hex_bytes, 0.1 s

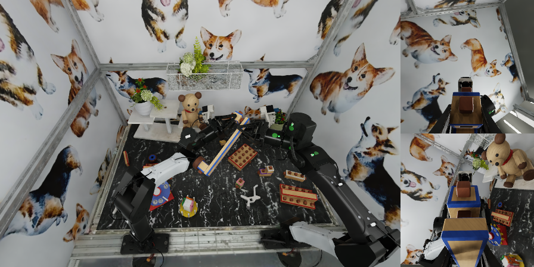R 150 466 423, -88 13 46, 31 89 34, 31. L 128 454 469, 84 -43 33, -32 -88 -34, 31. Camera 884, 0 76 65, 100 0 0

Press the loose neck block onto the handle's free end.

800800800800800800FFF7F8802804800800800FFF
